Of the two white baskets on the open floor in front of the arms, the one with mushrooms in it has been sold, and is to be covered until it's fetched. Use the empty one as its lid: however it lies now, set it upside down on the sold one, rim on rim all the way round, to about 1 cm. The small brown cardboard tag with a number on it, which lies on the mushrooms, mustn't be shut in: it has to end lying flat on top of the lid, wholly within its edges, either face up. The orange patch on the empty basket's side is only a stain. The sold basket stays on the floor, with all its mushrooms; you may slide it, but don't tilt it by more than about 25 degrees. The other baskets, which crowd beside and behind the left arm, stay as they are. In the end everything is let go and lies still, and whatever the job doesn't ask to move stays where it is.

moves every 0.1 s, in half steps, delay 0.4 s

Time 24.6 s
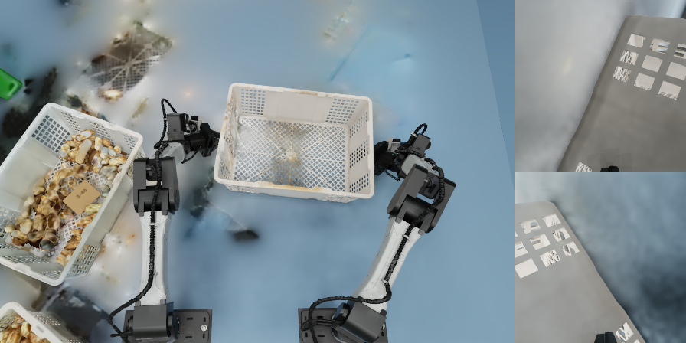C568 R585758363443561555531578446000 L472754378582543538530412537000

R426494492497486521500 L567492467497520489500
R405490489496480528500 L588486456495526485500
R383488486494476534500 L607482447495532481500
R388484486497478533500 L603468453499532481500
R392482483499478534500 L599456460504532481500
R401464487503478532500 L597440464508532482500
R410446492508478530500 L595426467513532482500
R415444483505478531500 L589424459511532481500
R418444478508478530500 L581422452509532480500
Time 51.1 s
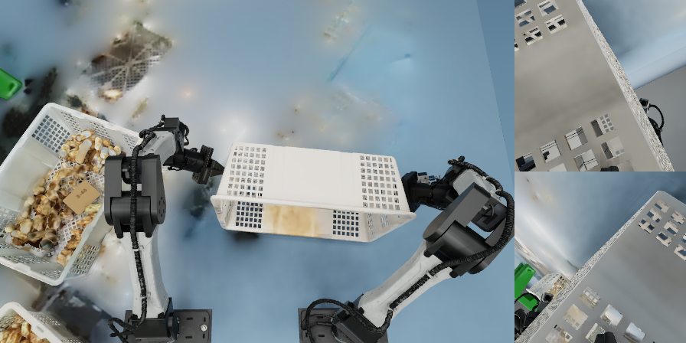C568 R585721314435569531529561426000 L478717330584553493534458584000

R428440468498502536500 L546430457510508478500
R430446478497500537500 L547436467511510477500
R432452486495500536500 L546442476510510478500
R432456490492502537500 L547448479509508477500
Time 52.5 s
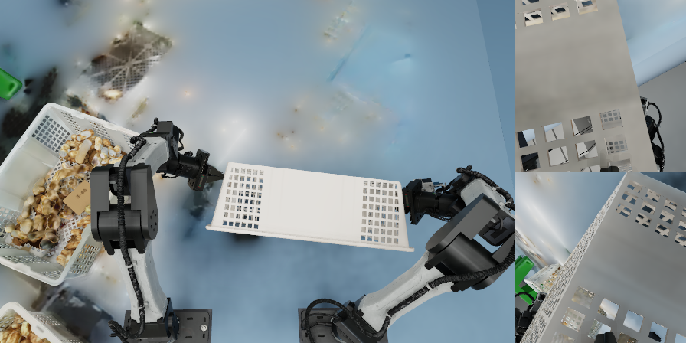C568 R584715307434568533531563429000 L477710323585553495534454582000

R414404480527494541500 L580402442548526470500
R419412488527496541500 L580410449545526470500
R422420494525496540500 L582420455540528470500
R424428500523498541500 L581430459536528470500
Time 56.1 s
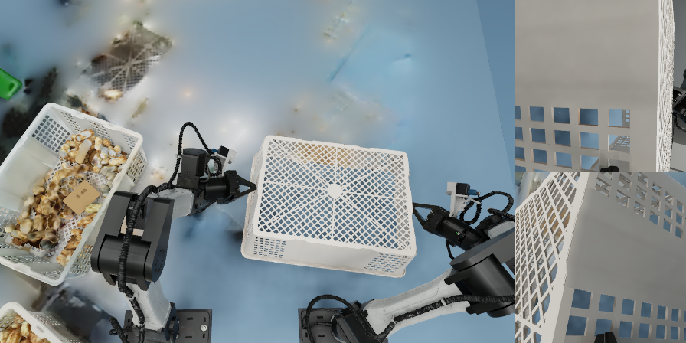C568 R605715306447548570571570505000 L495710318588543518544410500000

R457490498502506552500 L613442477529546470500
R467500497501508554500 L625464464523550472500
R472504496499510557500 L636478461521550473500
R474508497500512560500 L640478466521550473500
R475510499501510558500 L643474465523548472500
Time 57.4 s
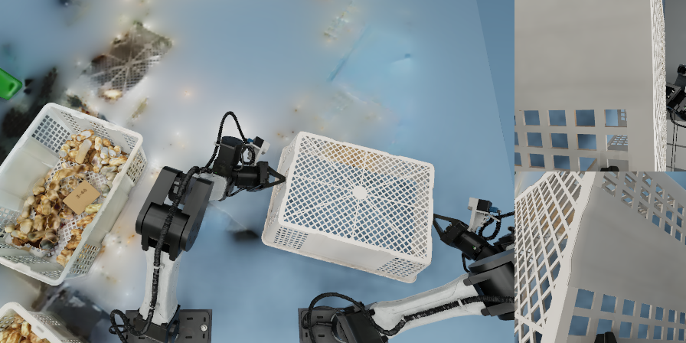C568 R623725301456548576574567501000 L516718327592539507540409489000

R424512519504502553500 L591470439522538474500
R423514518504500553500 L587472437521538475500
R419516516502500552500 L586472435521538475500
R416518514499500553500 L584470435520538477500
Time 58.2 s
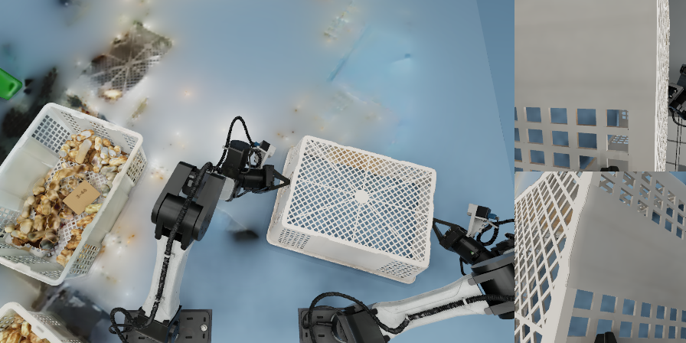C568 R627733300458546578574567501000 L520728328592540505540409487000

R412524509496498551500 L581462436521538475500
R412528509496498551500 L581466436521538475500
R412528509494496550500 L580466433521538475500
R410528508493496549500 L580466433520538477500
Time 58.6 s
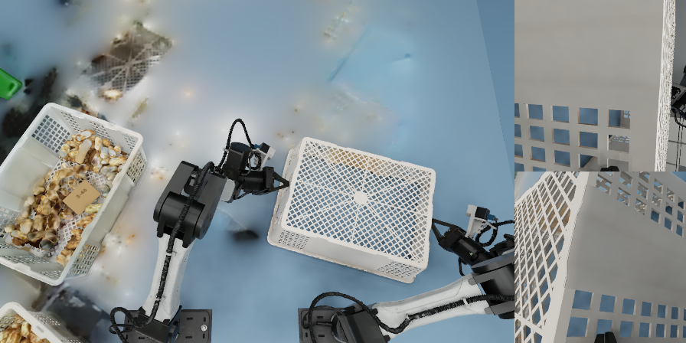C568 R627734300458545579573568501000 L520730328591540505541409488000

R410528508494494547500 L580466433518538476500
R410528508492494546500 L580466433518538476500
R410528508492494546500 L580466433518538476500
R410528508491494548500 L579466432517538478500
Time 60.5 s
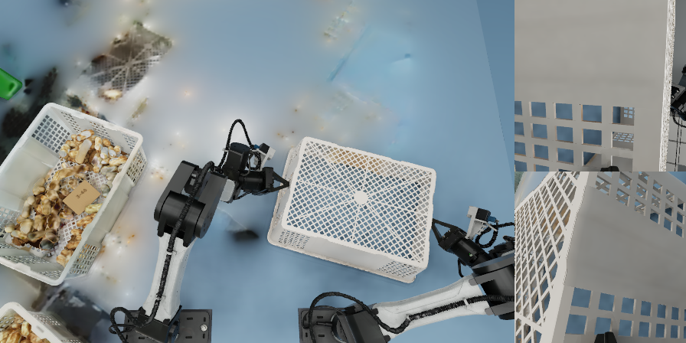C568 R627734299459543580573569501000 L519731328591540505540409488001

R511500481501508503500 L446464541523496520507
R516502477501510503500 L432466546523494525500
R514500480501508503500 L445468542521494519500
R507500488501506503500 L440470539522496522508
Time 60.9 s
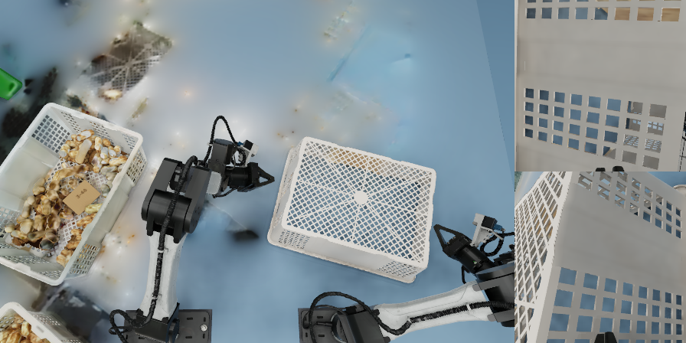C568 R630734295462543582572569497000 L508732332588546510546411495006

L436474535521498528508
L425472538520498533505
L441468535520498525500
L435466532520500525508
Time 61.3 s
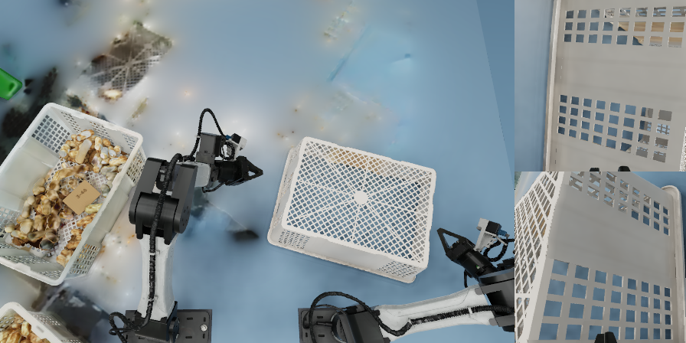C568 R632734292465543583572569494000 L498731337583553515555416495013

L431468527518502529508
L418466529519502534500
L436466527519502527500
L433462524518504529507
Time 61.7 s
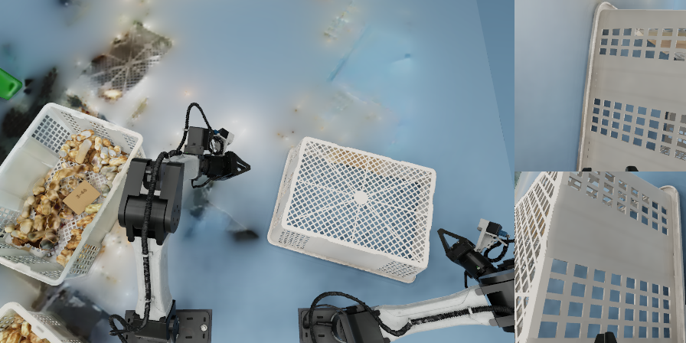C568 R632734292465543583572569494000 L487730341576563519564424494021

L430462522517506531507
L415460523517506535500
L432460521516506528500
L430460517515508530508
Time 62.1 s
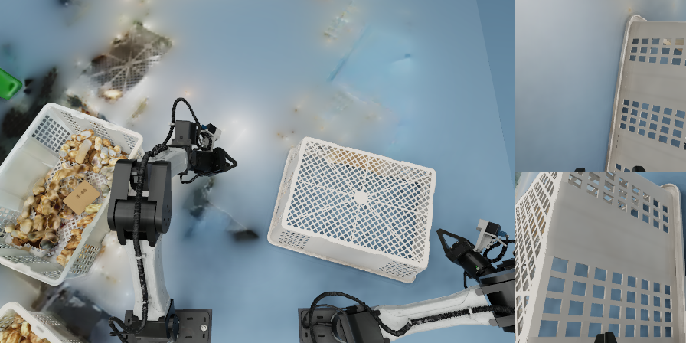C568 R632734292465543583572570494000 L477729343568570521573431494027

L427460513511510532508
L414456513511512537500
L432458514512510528500
L429458507511512529507
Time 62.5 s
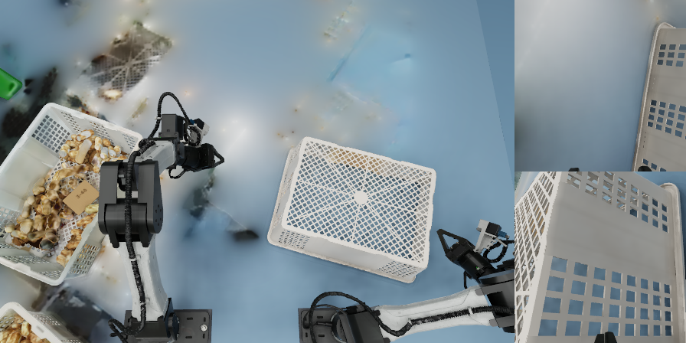C568 R632734292465543583571570494000 L465727346558578523581442492035

L426458501507514532507
L413454503507514536500
L431458504509512528500
L427462499506514529500
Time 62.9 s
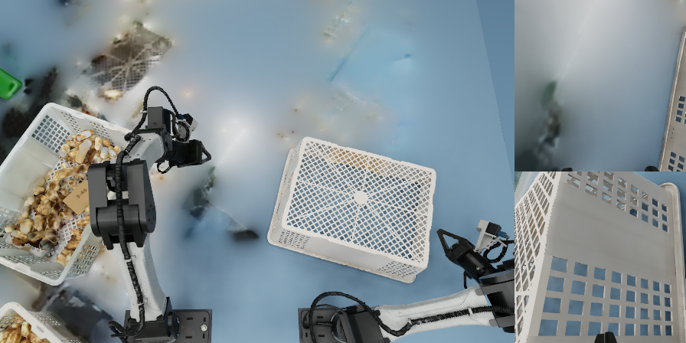C568 R632734292465543583571570494000 L454724347549585522587452490042

L423462493504516530500
L410456496503518534500
L429464498503514527500
L427470490500514528500
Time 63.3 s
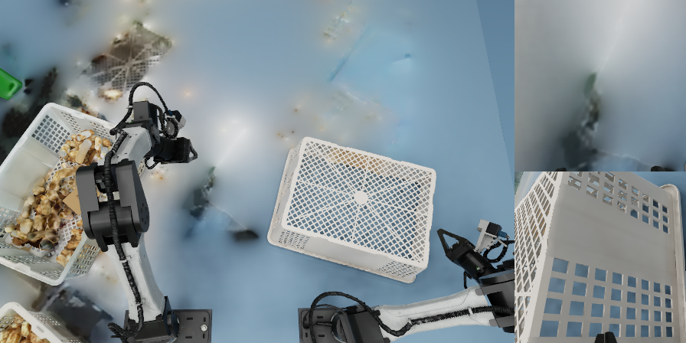C568 R632734292465543583571570494000 L444722347539590520592463487047

L425476482495518529500
L412476481493520533500
L430480485495516525500
L428492477490516525500
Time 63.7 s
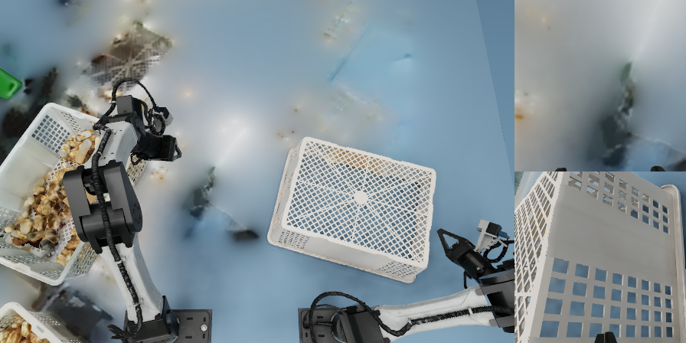C568 R632734292465543584571570494000 L432717348529594519595474483047

L426504469485518526500
L419504469484520528500
L432510474485516521500
L441514470482516519500
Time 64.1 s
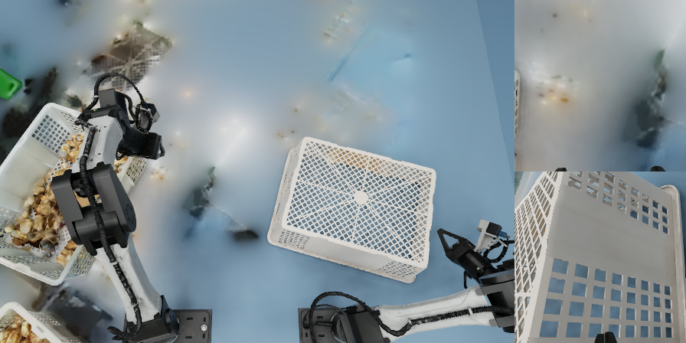C568 R632734292465543584571570494000 L421712347519597517596485478047

L452516472483516518500
L455514474484516516500
L459514474486514513500
L463514476487512511500
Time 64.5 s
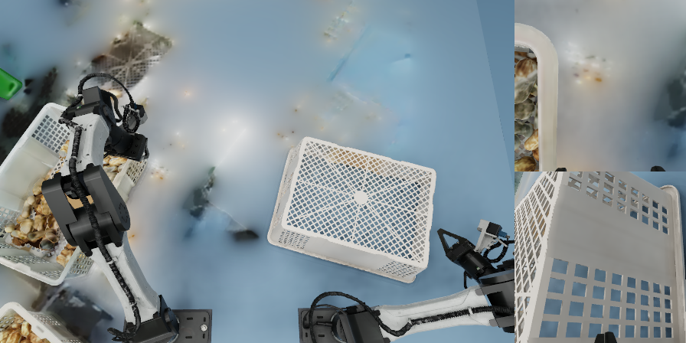C568 R632734292465543584571570494000 L410710345510599513596493474047

L468514479487510511500
L473514482488510509500
L477514484490510510500
L475514483491510508500
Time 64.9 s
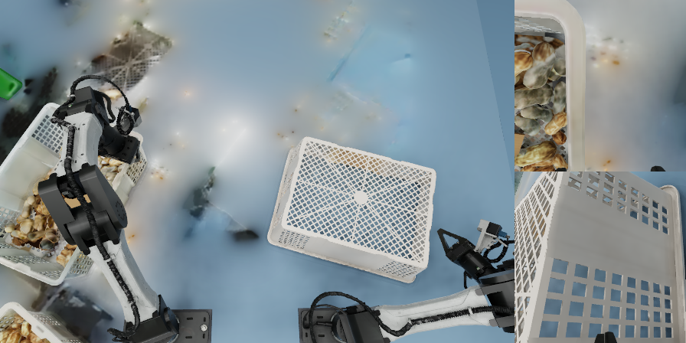C568 R632734292465543584571570494000 L405710343506599508595497470047

L475514483489508507500
L480514486491506508500
L486514488492506507500
L494514487493506505500
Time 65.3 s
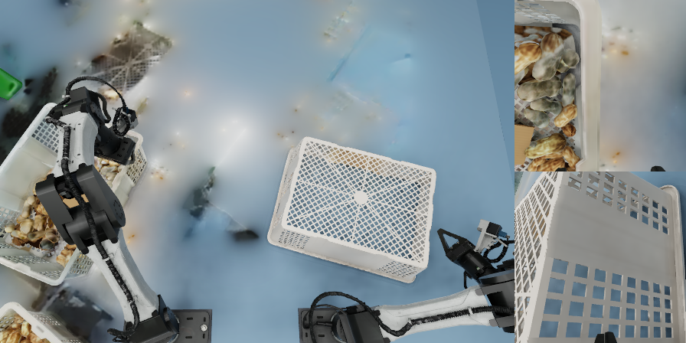C568 R632734292465543584571570494000 L402710342504600506594498467047

L495514488493506505500
L495514488491506504500
L495514488491504504500
L496514491494504503500
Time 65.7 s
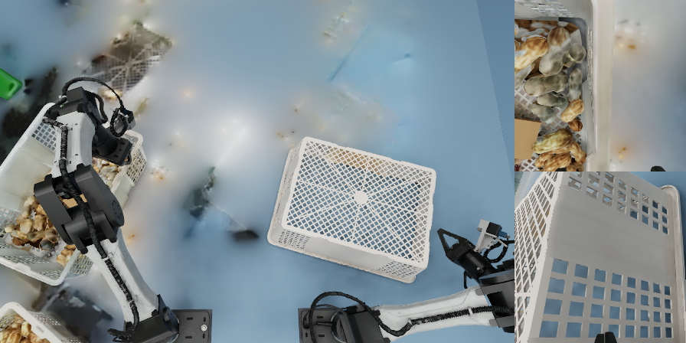C568 R632734292465543584571570494000 L400710341502600505594500466047

L499510495
L498504499
hold
hold
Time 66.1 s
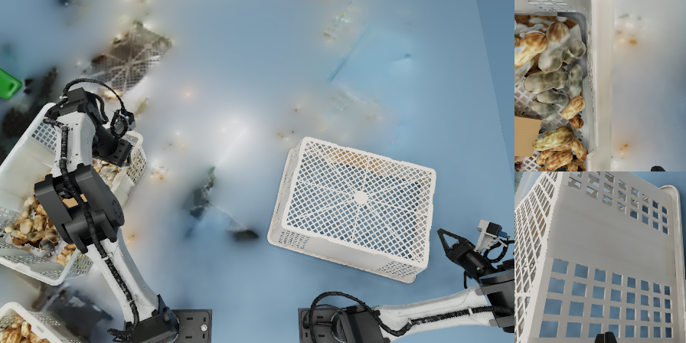C568 R632734292465543584571570494000 L399711340501600502594500465047

hold
L502532501
L503562502
L503580502
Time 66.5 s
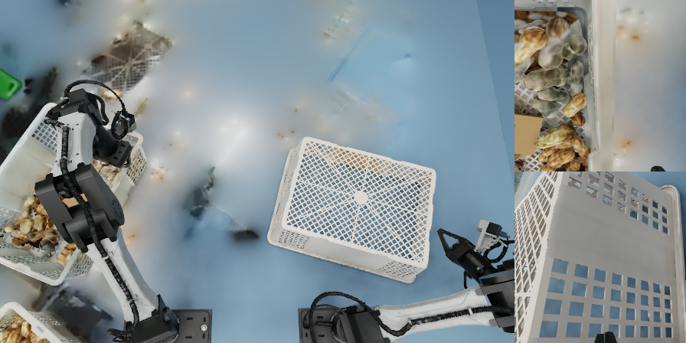C568 R632734292465543584571570494000 L399711340500600501593501464047

L502596504
L499596509
L498564515506500501500
L496534519508500502483
L496510519508500502484
L497500517508500502491
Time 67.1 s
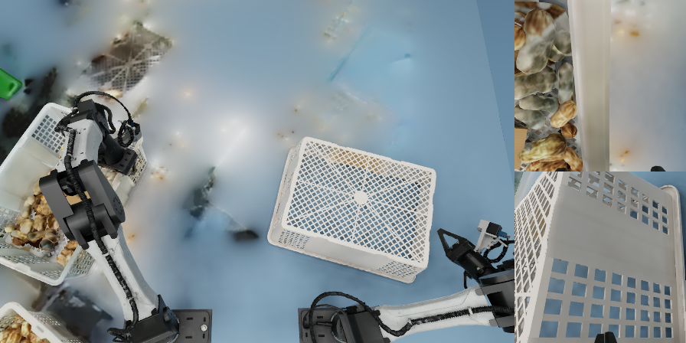C568 R632734292465543584571570494000 L400723338501600498593498464047

L502500513507500500500
L503500511507500500500
L504500509
L504500505504500498469
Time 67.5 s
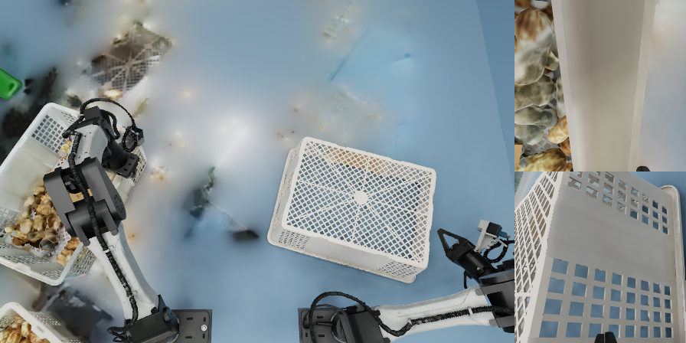C568 R632734292465543584571570494000 L399729338500600498593500464031

L504496505503500499469
L510496499501498494486
L510496499501498494486
L510496499501498494486
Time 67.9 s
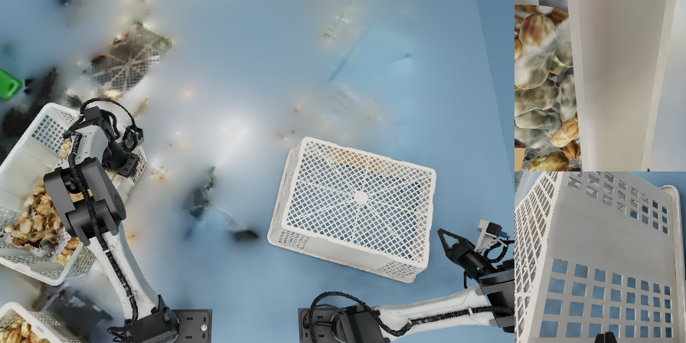C568 R632734292465543584571570494000 L398730339498600500593502463023

L506472506502500492490
L498448515504500489490
L511430525506504482490
L529416533507510476490
L559432534507516472487
L585448533506522469489
L616462535509528468489
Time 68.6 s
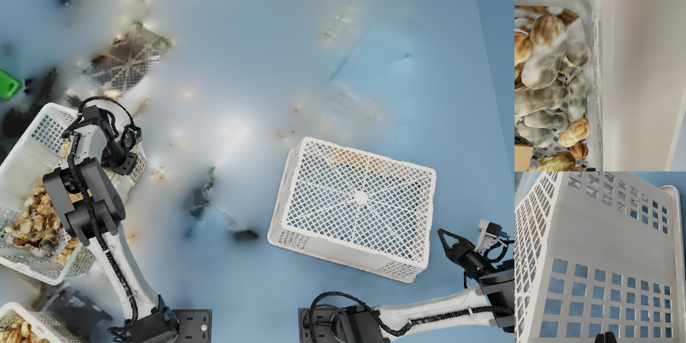C568 R632734292465543584571570494000 L397729340497600501593503464015

L642468538510534467489
L638472536512534468490
L650472532511536469490
L654470525511538469490
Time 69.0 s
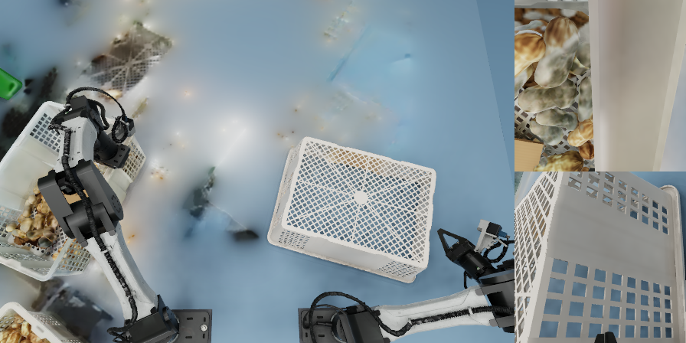C568 R632734292465543584571570494000 L395721342499600501593501464012

L661464517510540471490
L647458514511540469490
L655454511509542468490
L658454506509542468490
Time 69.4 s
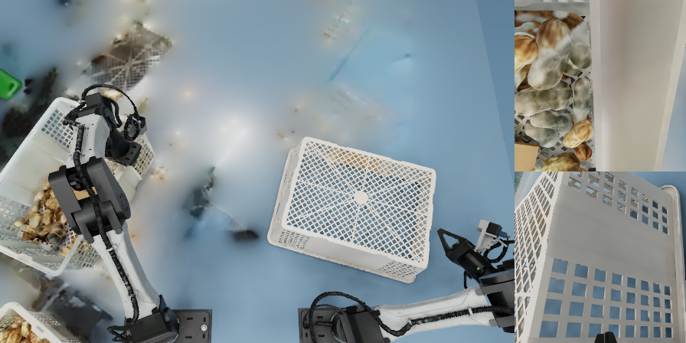C568 R632734292465543584571570494000 L402722344500600501592500462013

L640454505509540468490
L647454502509542468490
L653454496507542467490
L638456497507540467490
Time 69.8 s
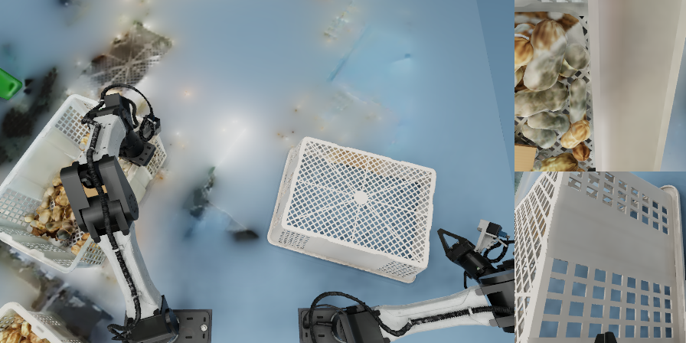C568 R632734292465543584571570494000 L412723345500600501590501457013

L645454494507542467490
L651456486507544467490
L636456489507542467490
L645456485506542466490
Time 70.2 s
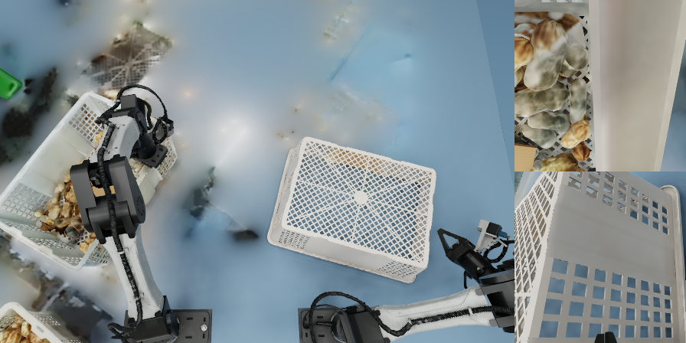C568 R632734292465543584571570494000 L421723344499600502588501453013

L648456480506544466490
L655458467504546465490
L640458475504542465490
L640458470503542467490
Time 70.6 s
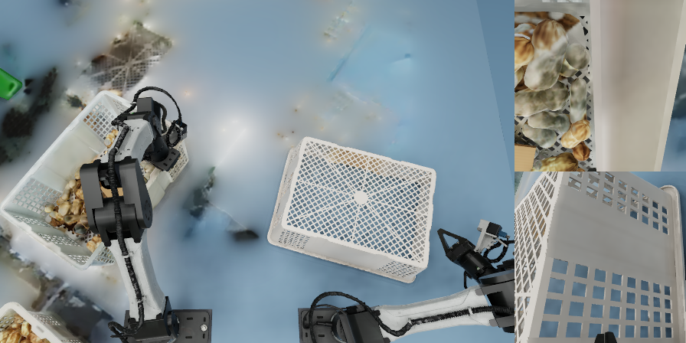C568 R632734292465543584571570494000 L430723342499600502585501448013

L639462463501544466490
L643462449501546466490
L648462440498546467490
L629462452498542467490
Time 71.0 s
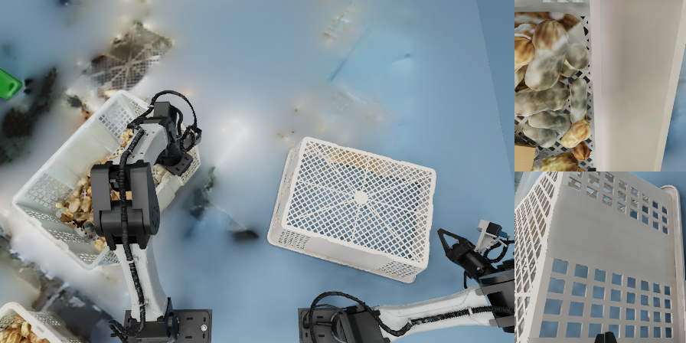C568 R632734292465543584571570494000 L438723339500600502582501443013

L623464447497540466490
L618466439497540466490
L618468420494542466490
L621468411491544467490
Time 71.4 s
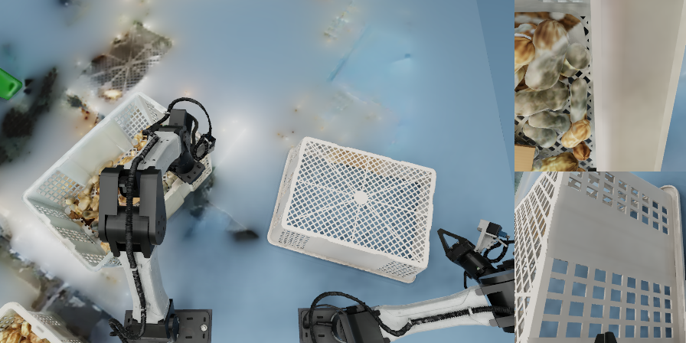C568 R632734292465543584571570494000 L449723333500600502576501436013

L613470401490544466490
L601474394489542468490
L585476392488544470490
L575476395489546471490
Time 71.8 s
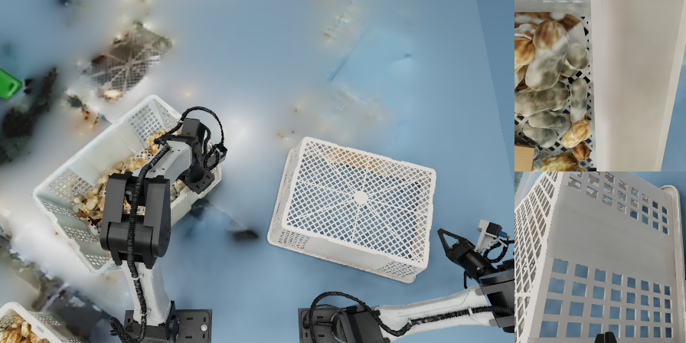C568 R632734292465543584571570494000 L454723328500600502572501431013

L547478419491540479490
L522478439495536488490
L502480457499532497490
L484482468503530506490
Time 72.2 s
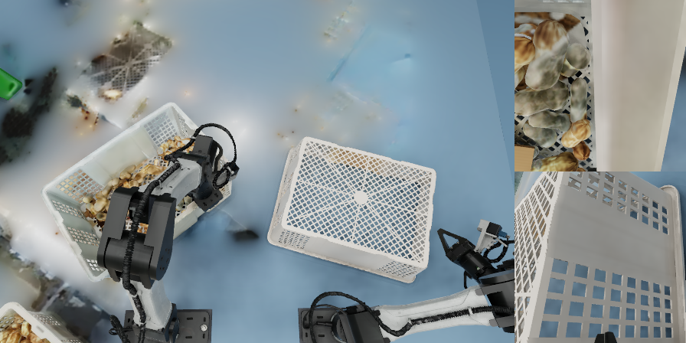C568 R632734292465543584571570494000 L461723315500600502563501422013

L476484458503532506490
L468486447501536505490
L457484447503540506490
L448482454503544506490
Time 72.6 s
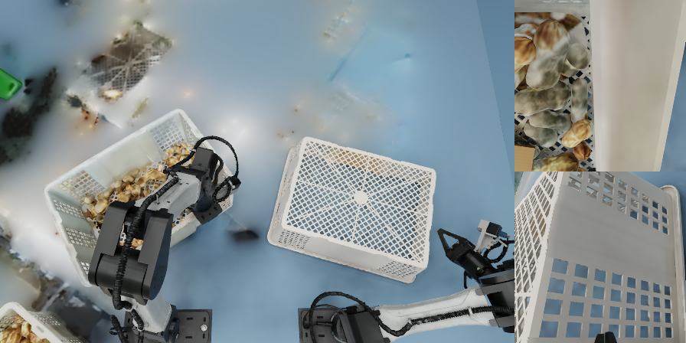C568 R632734292465543584571570494000 L461722307501600501557501418013

L443486467505544507490
L441490478509544508490
L451502485513540510490
L459510488516536512490
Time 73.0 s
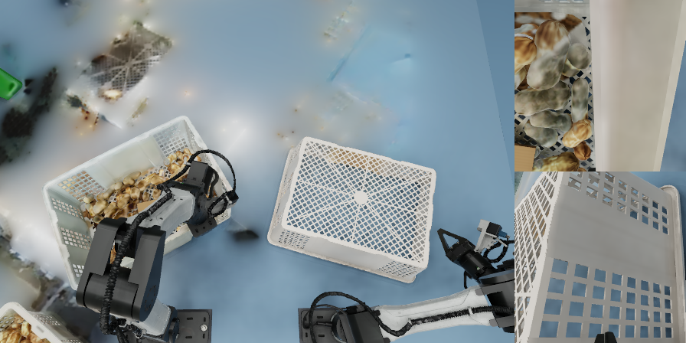C568 R632734292465543584571570494000 L458722299501600502549501413013

L475520490515530513490
L484524491513526514490
L488514500511522513490
L492506493502516508490
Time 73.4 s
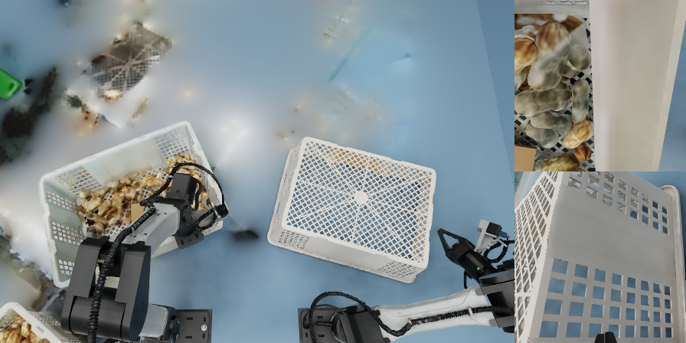C568 R632734292465543584571570494000 L452723293501600504540503408012

L496500486496514507490
L498500480493512505490
L499500474489510503490
L502502469487508502490
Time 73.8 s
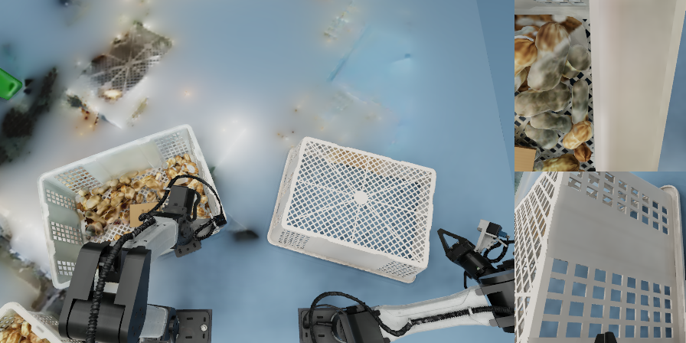C568 R632734292465543584571570494000 L450728290499600509536509407013

L503502463484506500490
L504504456482506499490
L506504453480504498490
L506504450479504497490
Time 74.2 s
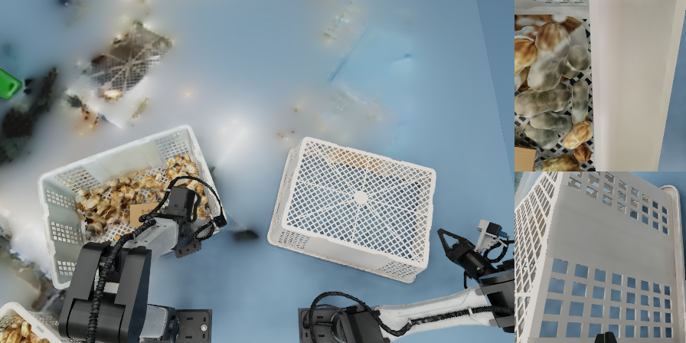C568 R632734292465543584571570494000 L450728290499600510536509407013

L507504451479504497490
L507504451479504497490
L507504451479504497490
L507504451479504497490
L507504451479504497490
L506504453479504497490
L506504453480504498490
L506504453480504498490
L505502464485502498514
L501502475489502498510
L499488490496502500529
L491474516505498503520
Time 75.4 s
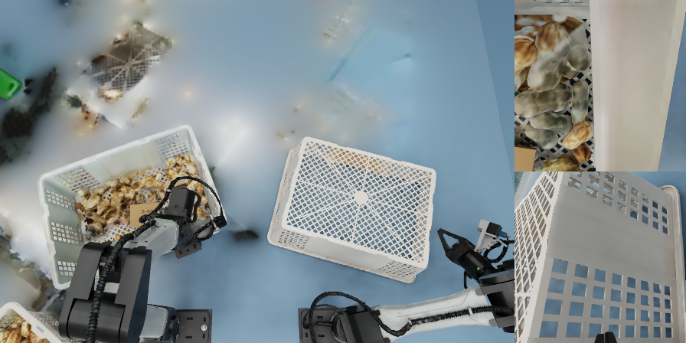C568 R632734292465543584571570494000 L450728290499600510536509407013

L487430522509494505519
L482384536514490508508
L473378542516474509507
L464398551516458512500
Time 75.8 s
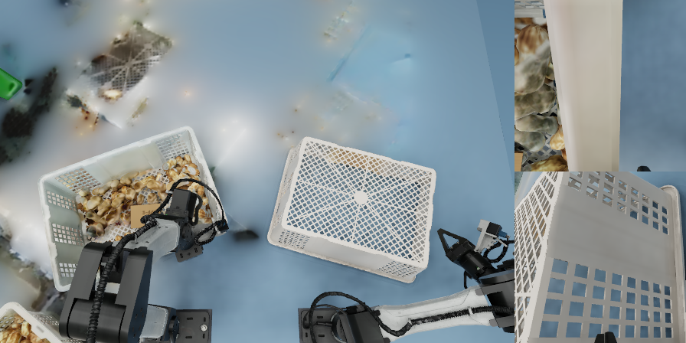C568 R632734292465543584571570494000 L452728286503600504535502406037

L452440555514444515505
L447464564516438516500
L442474580522434517506
L443480590526432520500
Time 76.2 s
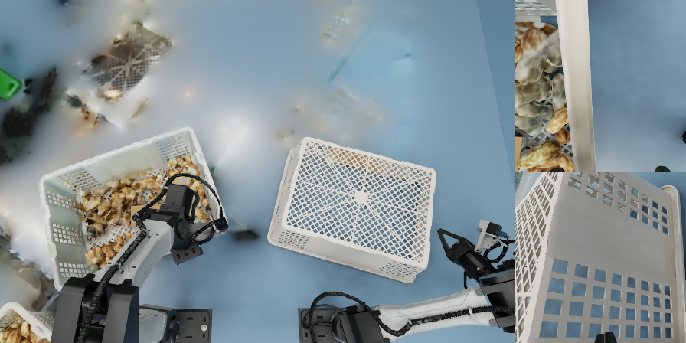C568 R632734292465543584571570494000 L454716283506600500537498407052

L440484595526432520505
L439486597527432521500
L437486597527430521505
L437486597529432522500
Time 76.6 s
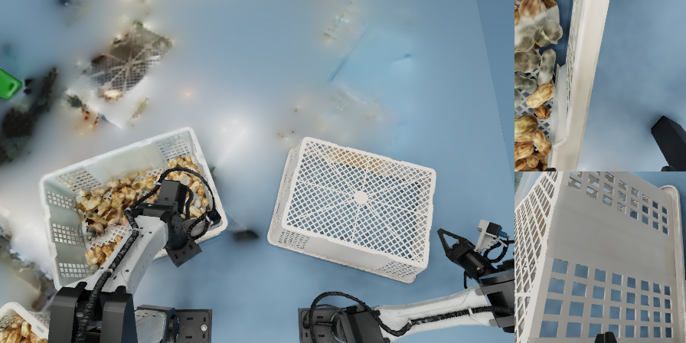C568 R632734292465543584571570494000 L450712281506600494557492419059

L434486598528432523506
L432486597528432523500
L429488598526432522506
L429488595525432524500
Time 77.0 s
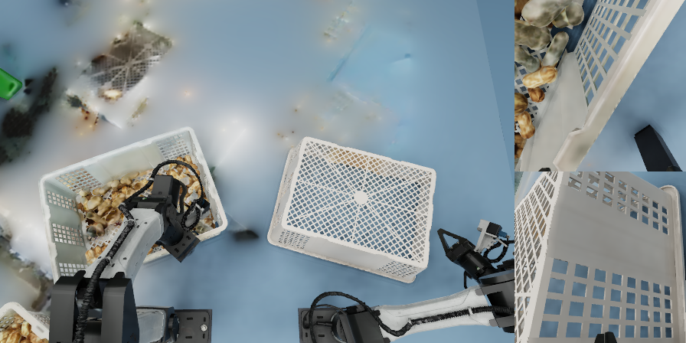C568 R632734292465543584571570494000 L447713283506600492578490438065

L427490594525432524505
L426490591525432524500
L424490592526432527506
L422490591526432527500
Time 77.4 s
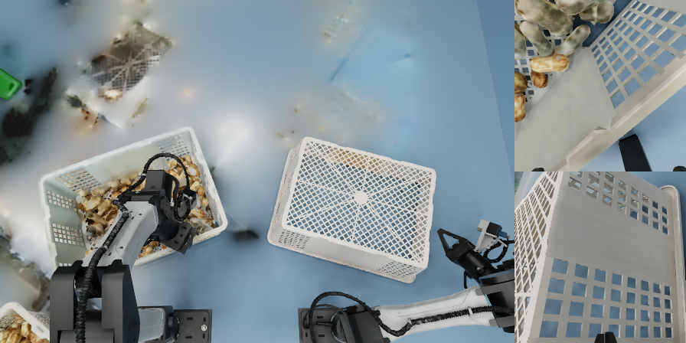C568 R632734292465543584571570494000 L443713285506599491592491462072

L422492591523432527506
L418492589523430527500
L417494588523432527505
L415494587523432527500
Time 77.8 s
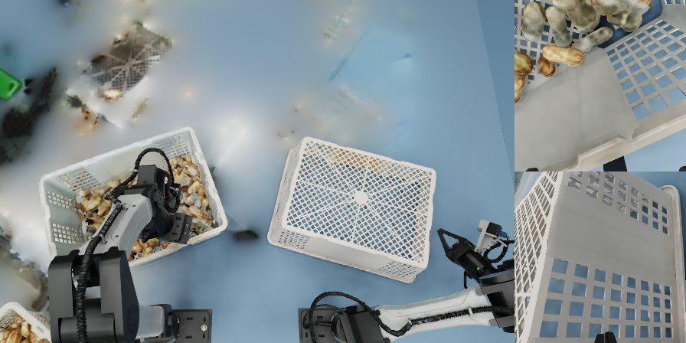C568 R632734292465543584571570494000 L440714287506599490599492489078

L415494587523432527505
L413494586522432529500
L411496585522432529505
L411496582521432531500
